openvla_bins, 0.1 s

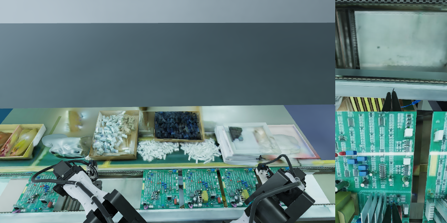R 427 383 809, -3 50 86, 100 0 4, 0. L -312 345 735, -5 54 84, 100 -2 7, 0. Camera 947, 1 -69 -72

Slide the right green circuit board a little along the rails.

129 128 128 128 128 128 0 119 128 128 129 129 129 0
